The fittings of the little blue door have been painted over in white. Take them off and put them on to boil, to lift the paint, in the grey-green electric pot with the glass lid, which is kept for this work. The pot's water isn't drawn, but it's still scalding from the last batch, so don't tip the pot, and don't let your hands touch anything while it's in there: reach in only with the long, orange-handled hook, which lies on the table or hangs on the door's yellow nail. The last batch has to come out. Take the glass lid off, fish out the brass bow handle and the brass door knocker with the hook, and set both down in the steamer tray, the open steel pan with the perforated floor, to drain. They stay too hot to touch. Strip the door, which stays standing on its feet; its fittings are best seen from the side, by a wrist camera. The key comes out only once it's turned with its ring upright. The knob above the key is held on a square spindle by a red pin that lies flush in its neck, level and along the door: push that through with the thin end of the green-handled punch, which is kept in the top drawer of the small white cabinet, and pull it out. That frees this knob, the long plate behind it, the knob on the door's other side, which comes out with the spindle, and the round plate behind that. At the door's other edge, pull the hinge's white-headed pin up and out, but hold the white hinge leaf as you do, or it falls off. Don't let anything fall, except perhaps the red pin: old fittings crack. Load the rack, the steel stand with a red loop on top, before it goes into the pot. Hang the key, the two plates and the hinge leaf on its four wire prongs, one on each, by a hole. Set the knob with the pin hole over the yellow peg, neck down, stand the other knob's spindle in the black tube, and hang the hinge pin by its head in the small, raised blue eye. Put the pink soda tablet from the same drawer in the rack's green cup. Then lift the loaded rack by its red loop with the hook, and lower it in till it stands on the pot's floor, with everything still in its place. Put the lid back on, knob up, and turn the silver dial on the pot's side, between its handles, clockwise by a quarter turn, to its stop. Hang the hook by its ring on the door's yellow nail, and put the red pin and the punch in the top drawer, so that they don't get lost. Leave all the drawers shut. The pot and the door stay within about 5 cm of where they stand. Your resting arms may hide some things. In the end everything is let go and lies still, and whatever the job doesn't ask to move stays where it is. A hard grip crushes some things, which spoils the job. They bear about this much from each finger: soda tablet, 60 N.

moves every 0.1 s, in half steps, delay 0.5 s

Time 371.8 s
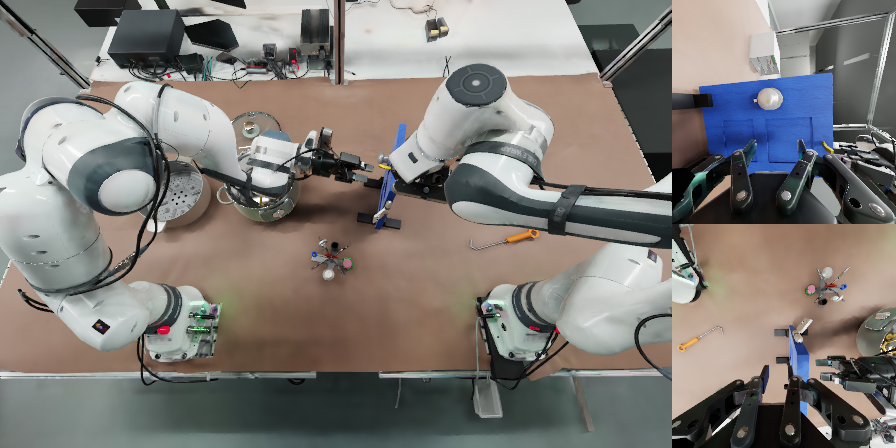C569 R545654339503599513402500519030e639560262 L524681362598512485512401497068e407584312

L486478465413486501500e483478483
L485480467414486499500e483478483
L482480467414486499500e483478483
L482482467414486499500e483478483
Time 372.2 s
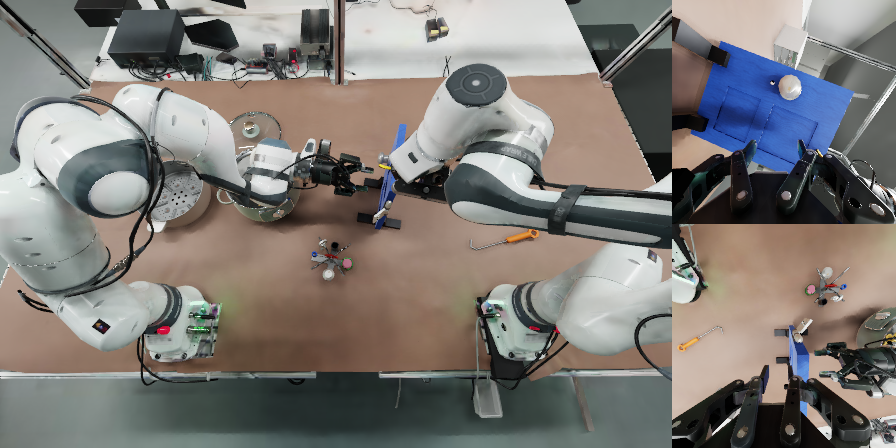C569 R545654339503599513402500519030e639560262 L524681356599509487513410542068e406582311

L482482467414486499500e481478482
L482482467414486499500e481478482
L481482469414488499500e481478482
L479482470417488499500e482478480
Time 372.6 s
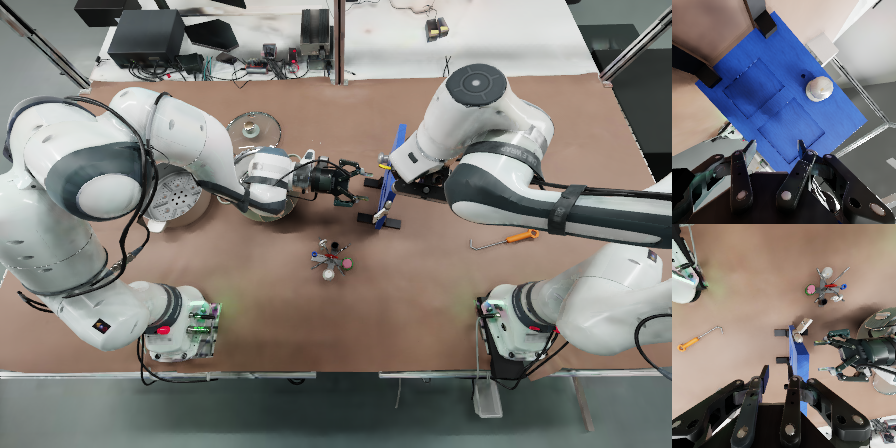C569 R545654339503599513402500519030e639560262 L524680350599506489512439578068e405581309

L478484472418488497500e482478480
L478484472420488499500e482480480
L478484472422488498500e482480480
L479484475422488498500e482480480
